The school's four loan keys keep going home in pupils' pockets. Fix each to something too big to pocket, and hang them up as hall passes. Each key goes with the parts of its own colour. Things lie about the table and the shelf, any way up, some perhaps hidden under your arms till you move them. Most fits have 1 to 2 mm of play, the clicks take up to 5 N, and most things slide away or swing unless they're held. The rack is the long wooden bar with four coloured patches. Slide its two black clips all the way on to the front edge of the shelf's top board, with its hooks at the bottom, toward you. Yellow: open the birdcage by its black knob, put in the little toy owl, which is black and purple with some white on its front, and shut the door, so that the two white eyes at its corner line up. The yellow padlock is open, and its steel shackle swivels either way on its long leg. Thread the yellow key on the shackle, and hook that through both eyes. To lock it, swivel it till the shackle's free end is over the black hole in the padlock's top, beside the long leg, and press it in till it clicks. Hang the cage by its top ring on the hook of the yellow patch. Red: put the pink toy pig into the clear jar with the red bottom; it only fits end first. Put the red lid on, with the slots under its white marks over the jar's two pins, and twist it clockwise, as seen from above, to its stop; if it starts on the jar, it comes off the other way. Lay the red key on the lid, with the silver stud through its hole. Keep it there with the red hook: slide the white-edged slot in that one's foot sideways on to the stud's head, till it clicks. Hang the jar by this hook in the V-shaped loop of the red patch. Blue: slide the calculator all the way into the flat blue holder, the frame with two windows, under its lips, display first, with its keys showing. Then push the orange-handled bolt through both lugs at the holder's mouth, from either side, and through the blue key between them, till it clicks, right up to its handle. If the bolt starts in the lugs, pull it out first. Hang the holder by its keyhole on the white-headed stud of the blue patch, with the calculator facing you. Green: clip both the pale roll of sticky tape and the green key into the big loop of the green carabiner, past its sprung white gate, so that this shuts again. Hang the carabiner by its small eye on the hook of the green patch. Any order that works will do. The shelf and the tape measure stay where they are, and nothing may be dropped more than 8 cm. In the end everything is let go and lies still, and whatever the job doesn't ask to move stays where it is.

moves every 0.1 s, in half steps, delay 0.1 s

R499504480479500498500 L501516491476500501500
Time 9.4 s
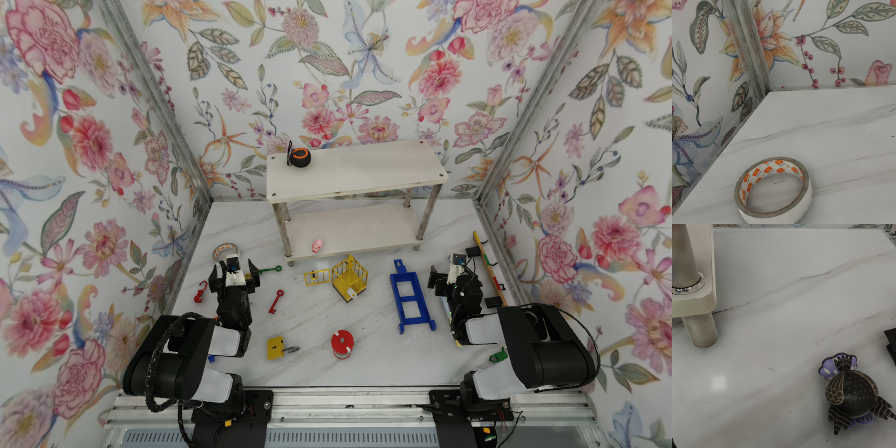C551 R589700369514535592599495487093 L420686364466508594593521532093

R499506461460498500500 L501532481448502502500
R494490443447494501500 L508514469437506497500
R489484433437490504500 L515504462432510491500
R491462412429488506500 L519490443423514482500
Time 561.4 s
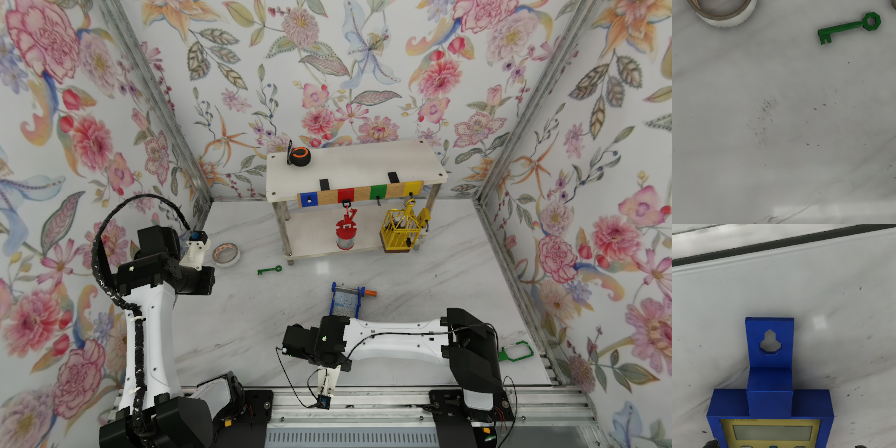C551 R496703302499598521402495517055 L417666338503590544600500494023

R522500517508498488500 L486508488491490499500
R523500515508498488500 L488506489491492499500
R523500513505498489500 L491506492491494499500
R519500508504498491500 L493504496494496498500
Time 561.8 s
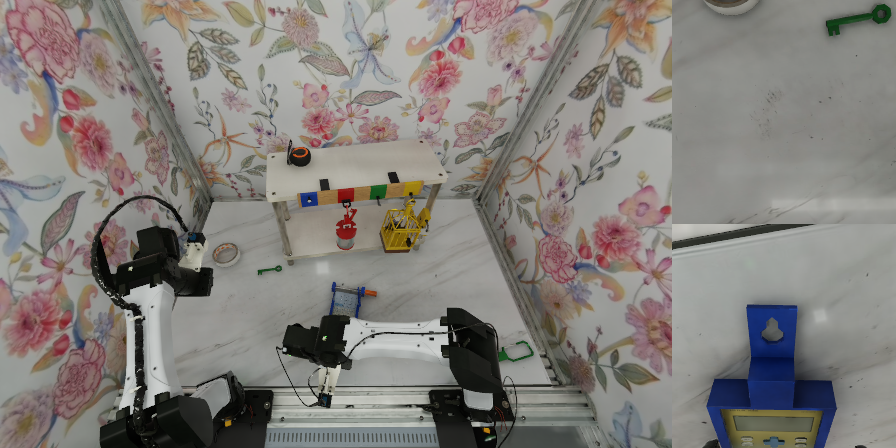C551 R496703304500597524401496517055 L415667336501591542600500498023

R512502503502500494500 L497502498
R507502500
R504502498
hold
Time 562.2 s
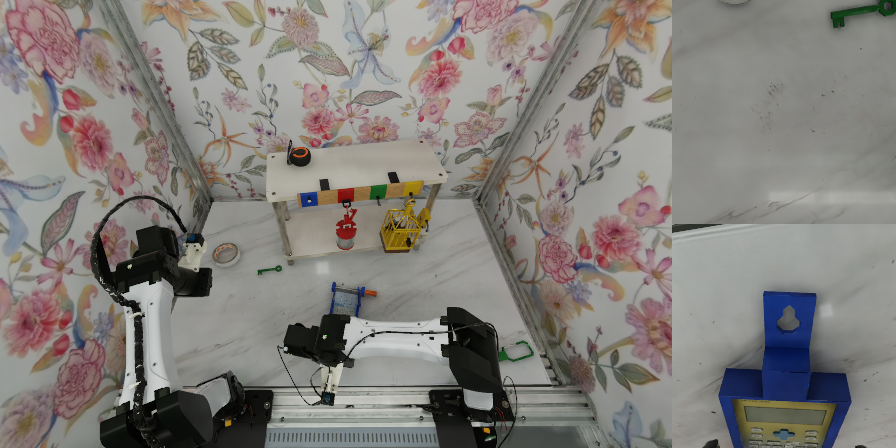C551 R498703305503597526401499516055 L415667336501592539600499499023

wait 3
R494522508499500502500
R489540517499502504500
R490540515
R493548514
R495544511
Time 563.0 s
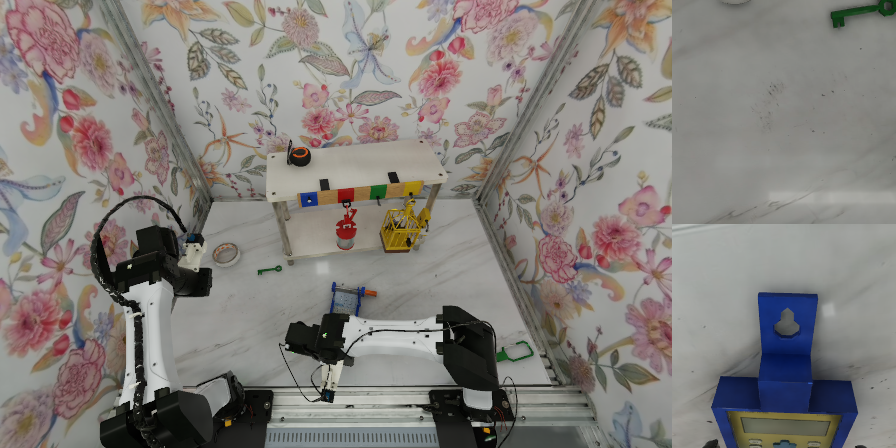C551 R498706307503597526402499518055 L415667336501592539600499499023

R496544509499500502500
R497534508
R496530507
R497528505
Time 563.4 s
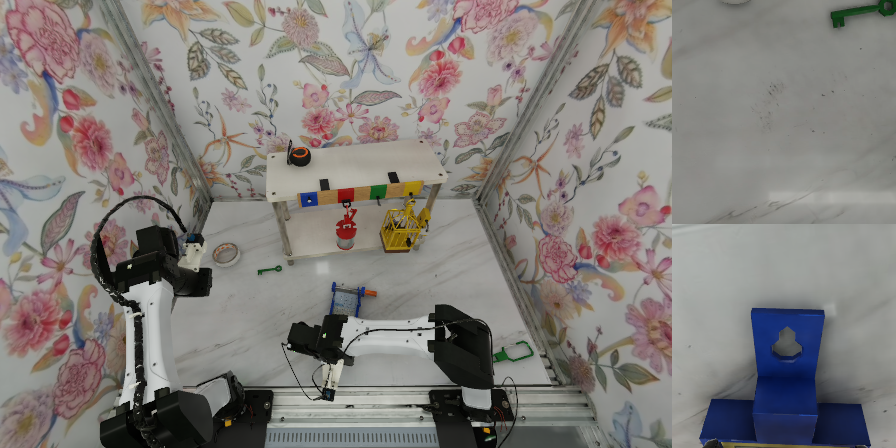C551 R499711308504597526402499518055 L415667336501592539600499499023

R499528504
R499530504498498499500
R501530503
R499530504
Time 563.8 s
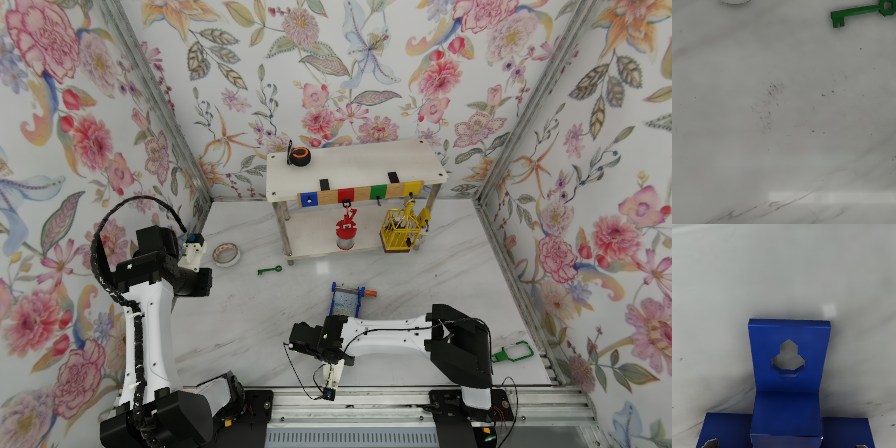C551 R499714309504597526402499518055 L415667336501592539600499499023

R501526503
R501520503
R499516502
R499514502
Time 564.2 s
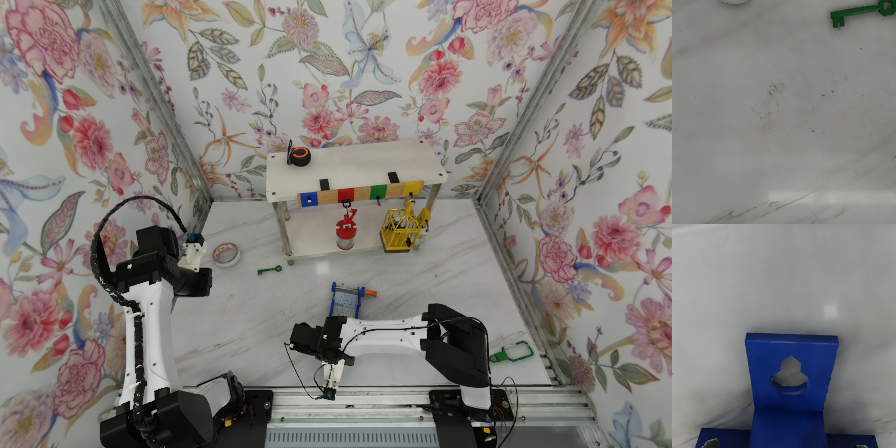C551 R499716309504597526402499518055 L415667336501592539600499499023

R500512500
R500512500
R501512498
R501510498
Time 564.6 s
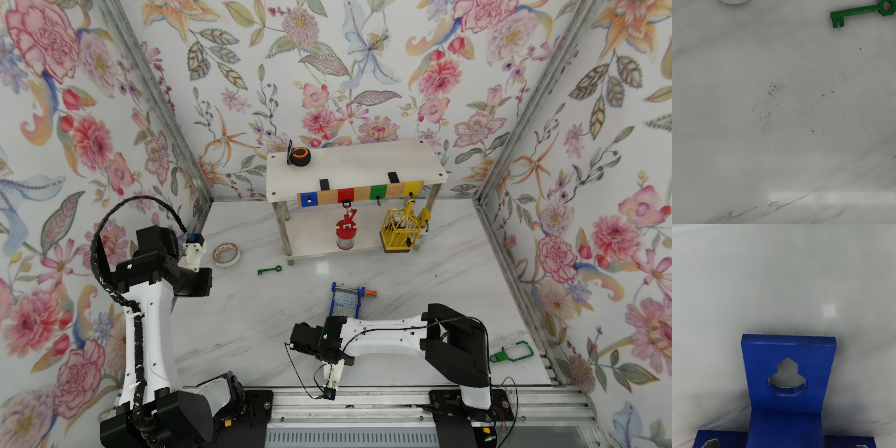C551 R499717309504597526402499518055 L415667336501592539600499499023

R500508500
R498504499
hold
hold
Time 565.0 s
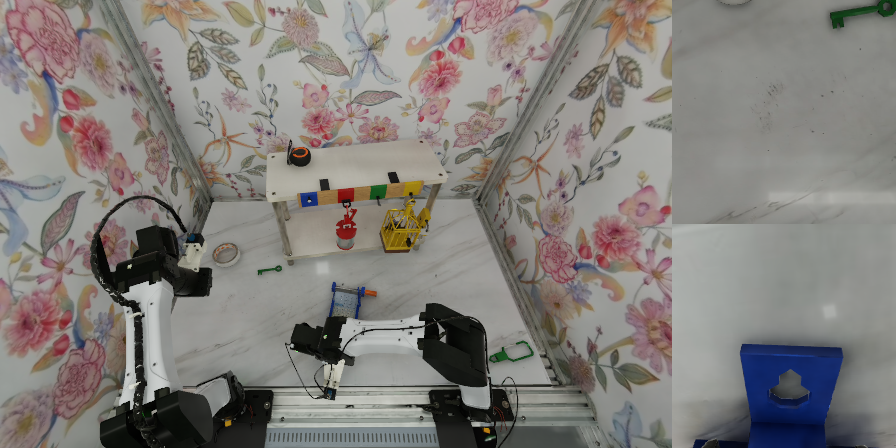C551 R499718310504597526402499517055 L415667336501592540600499499023

hold
hold
R501500498498500499460
R501500498498500499460
R501498498498502499462
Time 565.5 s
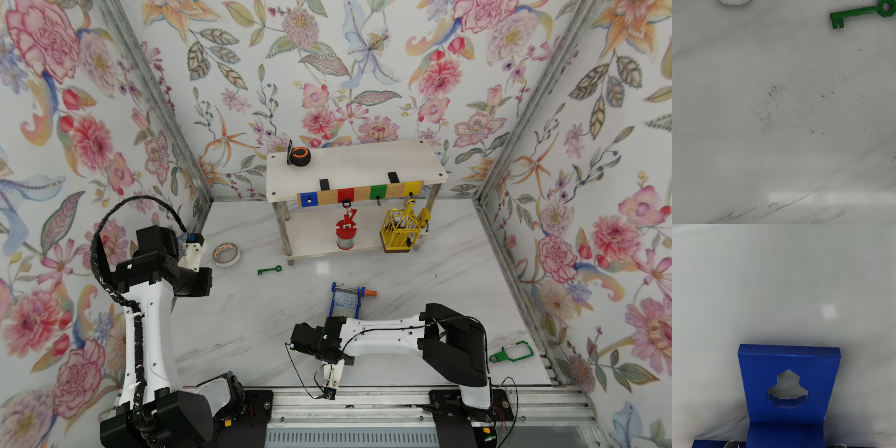C551 R499718310504597526402499517033 L415667336501592540600499499023

R500498500498500499472
R500498500498500499472
R500498500498500499472
hold
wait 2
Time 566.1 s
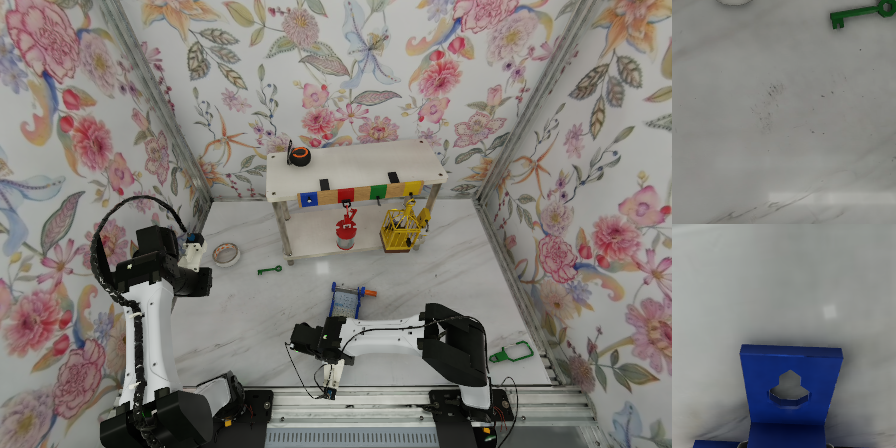C551 R499718310504597525402500517028 L415667336501592540600499499023

hold
hold
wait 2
R511480495501500496490
R522460493498502492490
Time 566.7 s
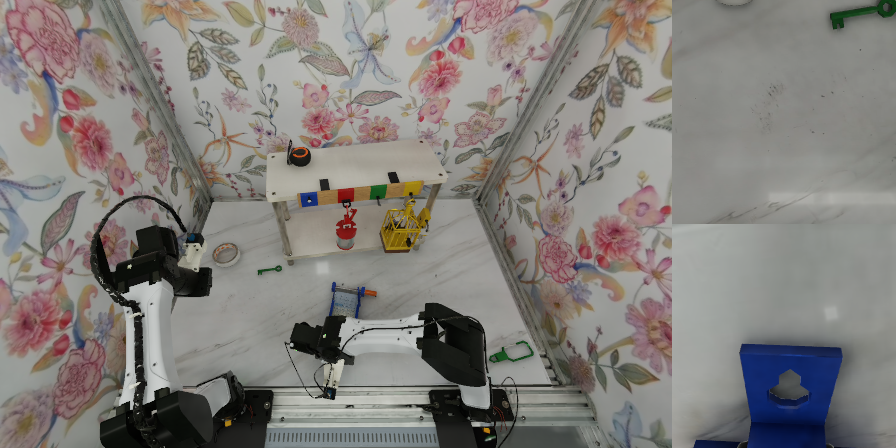C551 R500718309505597524402500518028 L415667336501592540600499499023

R523440491499502490490
R523424491500504493490
R504406493505508503490
R486390496509514516490
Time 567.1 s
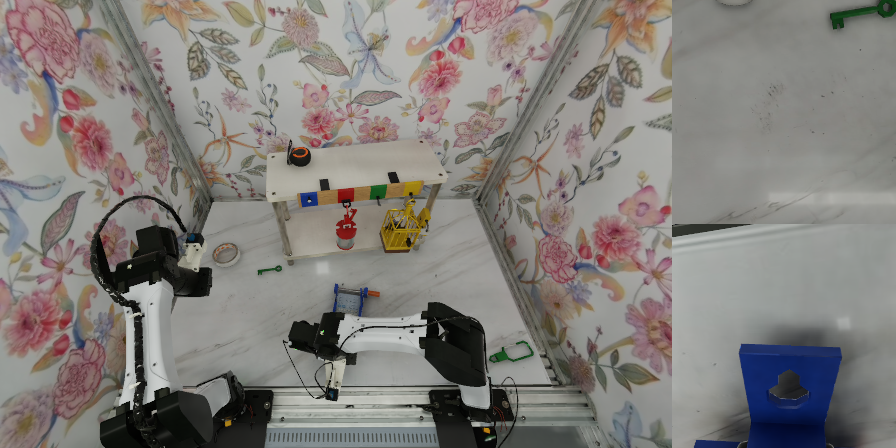C551 R502713307511598519402507518028 L415667336501592540600499499023

R474380495513524530490
R471378490514532540490
R478390486513538545490
R483402486513542545490
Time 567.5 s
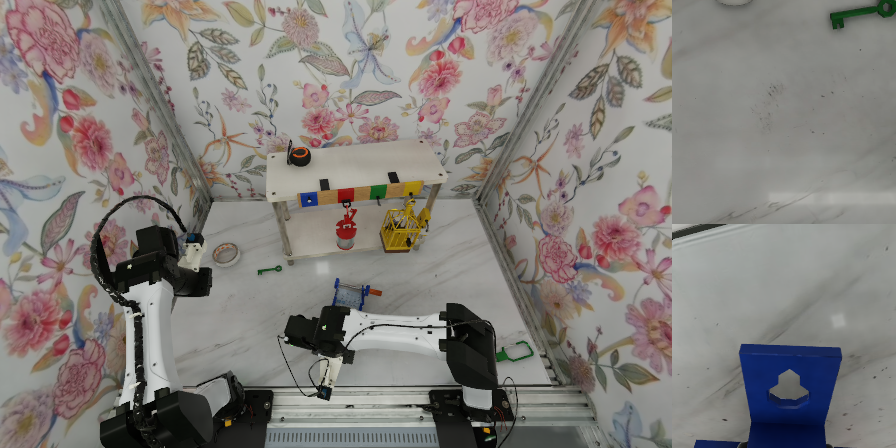C551 R498701305503598520404497527028 L415667336501592540600499499023

R483412486514544548490
R484416487513546549490
R483420489513548549490
R481420492513548552490
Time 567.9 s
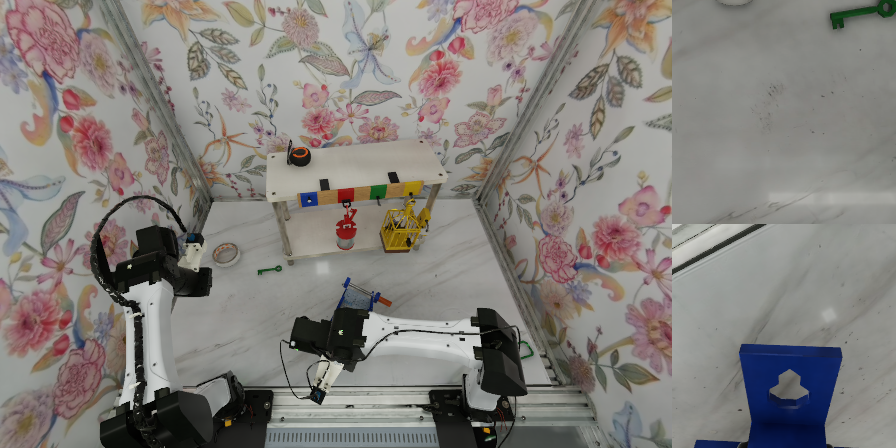C551 R497691301491597521412482544028 L415667336501592540600499499023

R476418496515550553490
R478418497517550554490
R477414502516550556490
R477412502517550557490
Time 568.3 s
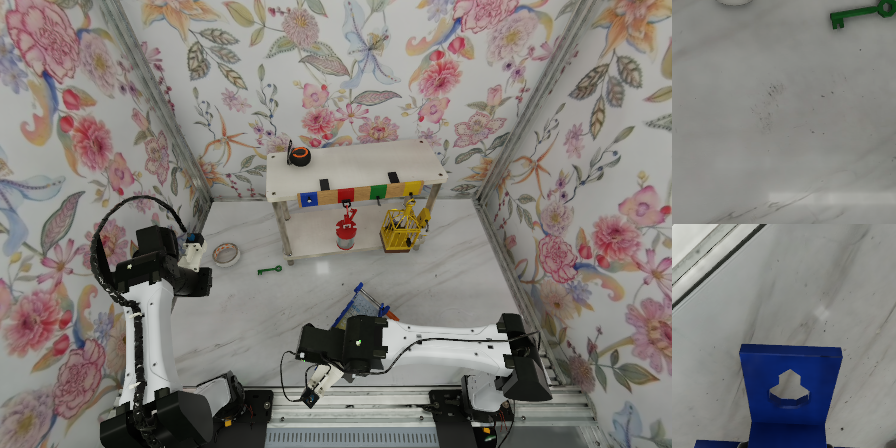C551 R496683297479594526426468559028 L415667336501592540600499499023

R476410503516552559490
R476408503515552560490
R475408505514550562490
R476406508516550563490
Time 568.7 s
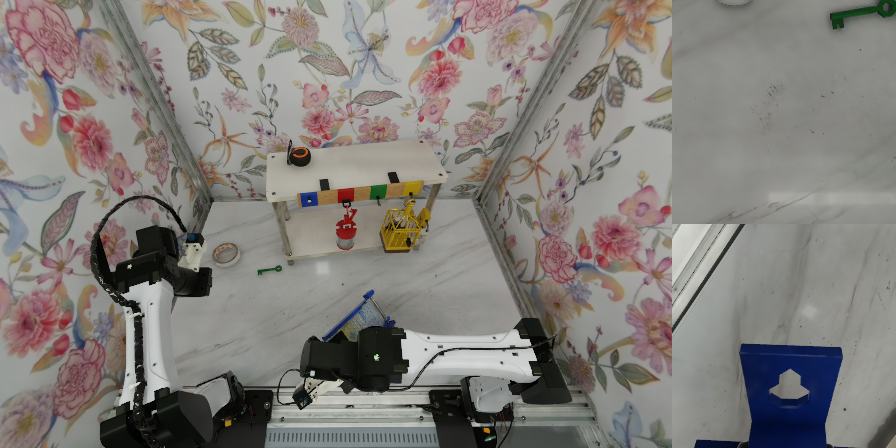C551 R494676294469589533446455571028 L415667336501592540600499499023

R474406514515550565490
R473404516515550565490
R473404523513550567490
R472400527512550568490
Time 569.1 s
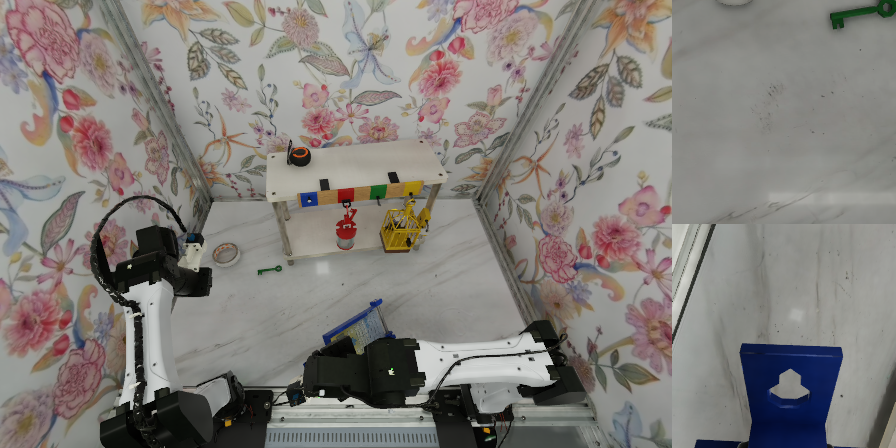C551 R492669292461582542469445578028 L415667336501592540600499499023

R470396535512548573490
R471392541512548575490
R468392551512546575490
R471396558511546574490
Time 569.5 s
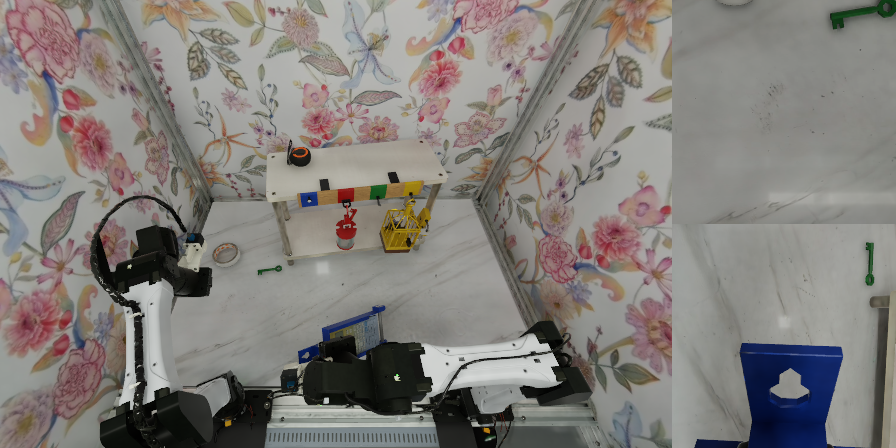C551 R489663295455573551494440580028 L415667336501592540600499499023

R473402573511546574490
R476404587510548576490
R482404603512550575490
R486402608511550577490
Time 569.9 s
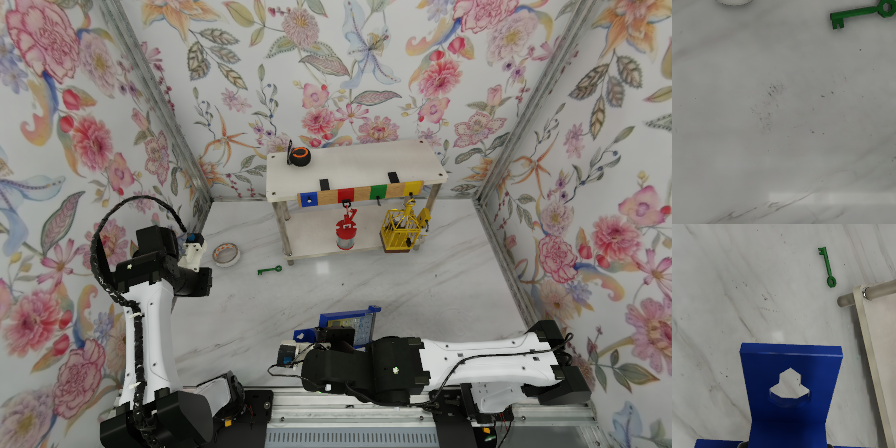C551 R486659304452564560519441578028 L415667336501592540600499499023

R487404580513538567490
R489404579513538567490
R490404584512540568490
R491410571511536563490
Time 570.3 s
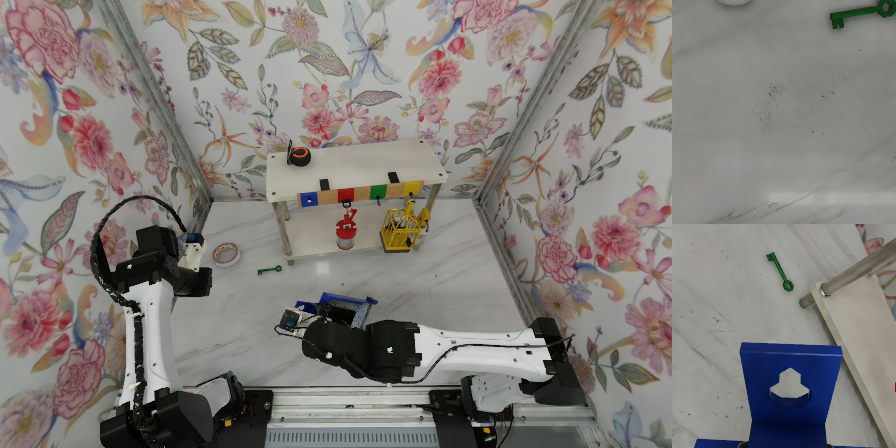C551 R485657316453555569541444573028 L415667336501592540600499499023

R494414582513540564490
R492420588513542564490
R490428570513536557490
R491428578513538559490
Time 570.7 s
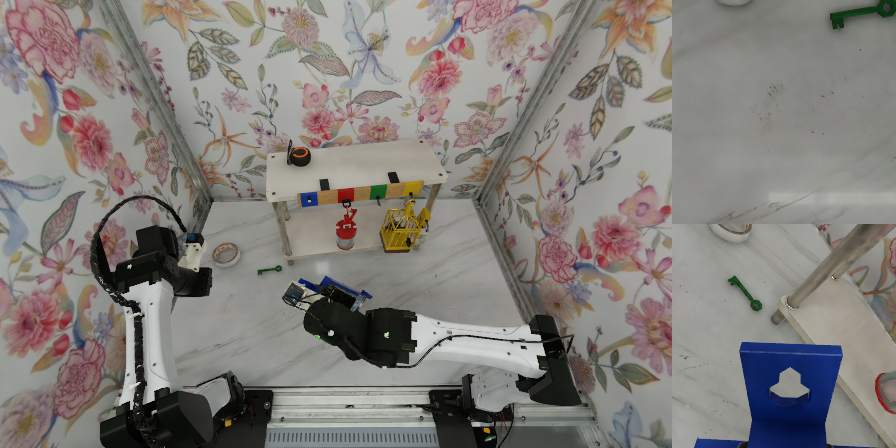C551 R485653327456548576558451565028 L415667336501592540600499499023

R493420587514542562490
R493416572515536560490
R495412580516540563490
R494400585518542567490
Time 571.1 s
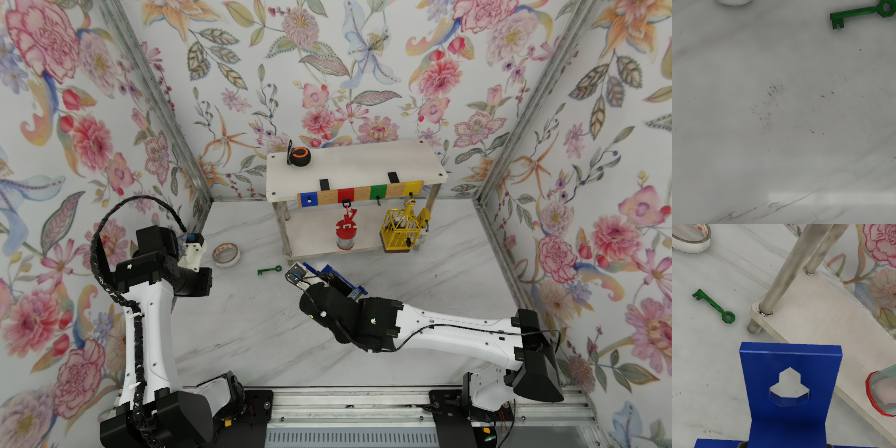C551 R485656338463545581571457556028 L415667336501592540600499499023

R492394569519536565490
R493394579519538565490
R496394586521542567490
R493392594520544568490
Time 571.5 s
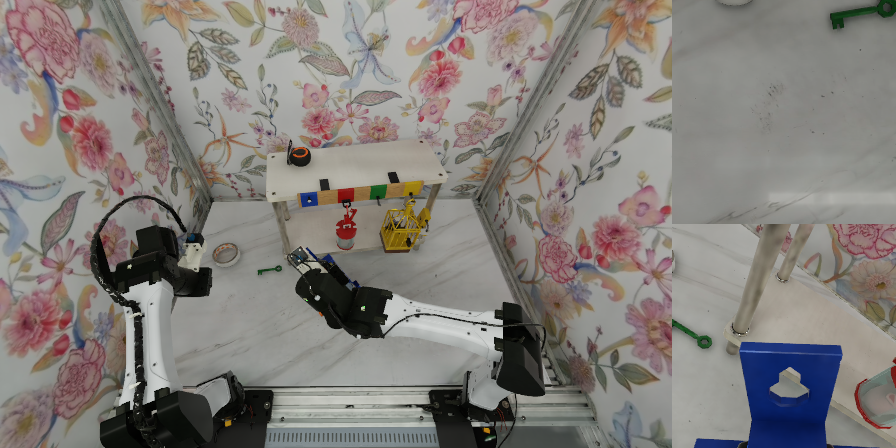C551 R484655348469541586582465546028 L415667336501592540600499499023

R495396590521542567490
R501398575521538562490
R502398547523528556490
R501396539523526552490
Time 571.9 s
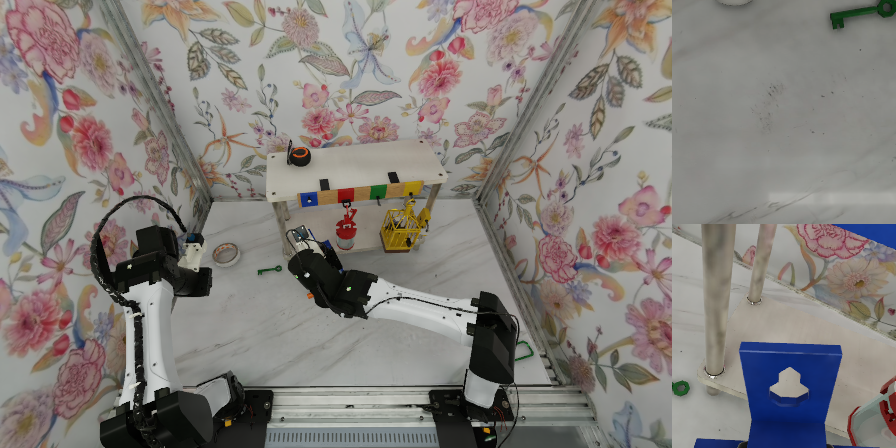C551 R483654360478538590591475533028 L415667336501592540600499499023

R500396536523524552490
R500396540525524550490
R503402538523524549490
R506404535522522546490
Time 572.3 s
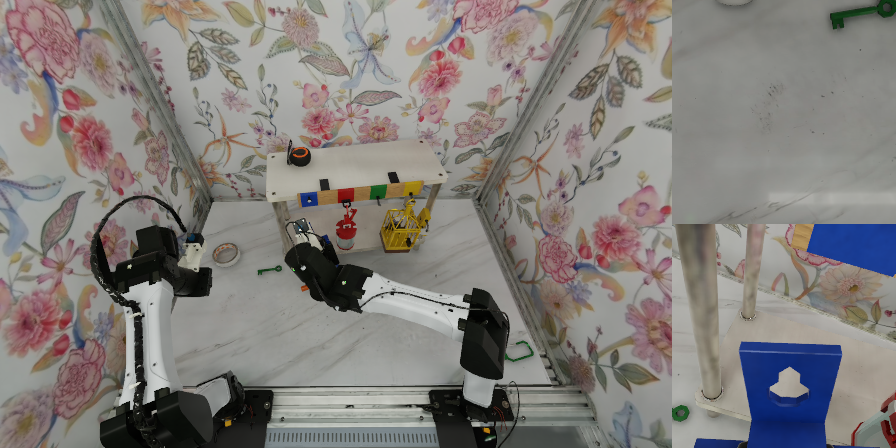C551 R482653364481536591594480528028 L415667336501592540600499499023

R503402531522522546490
R504402529522520546490
R504402529523522544490
R508408524523520542490
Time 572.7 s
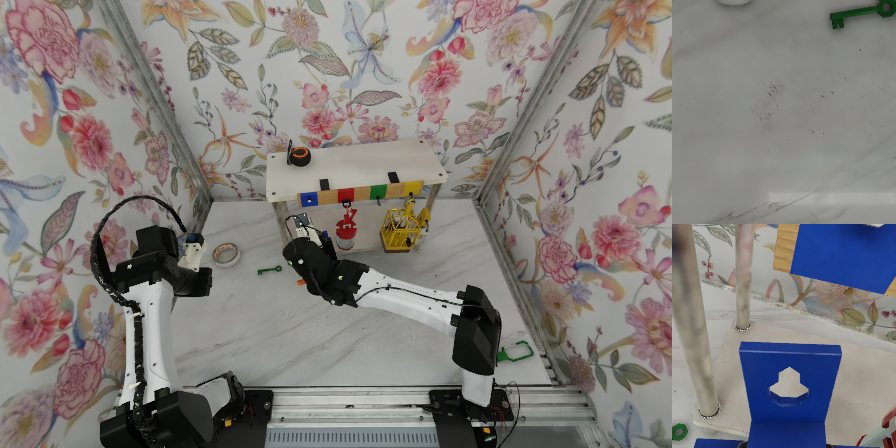C551 R482652368483534592596484524028 L415667336501592540600499499023

R507408519522518539490
R508410513521516538490
R507408512521514538490
R508410510522514536490
